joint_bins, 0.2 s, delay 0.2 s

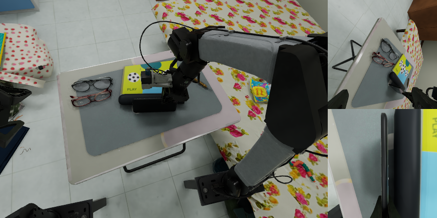R joints 16 108 72 -57 -26 -66, 293 -99 61, -16 41 -90, 97 -11 -22, 8. L joints 23 64 45 -41 34 -36, 277 274 157, 60 -35 -72, 52 -51 69, 92. Camera 52 -1 569, 38 -16 -91, -19 -98 10

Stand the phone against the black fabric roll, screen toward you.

128 128 128 128 128 128 0 128 128 128 128 128 128 255
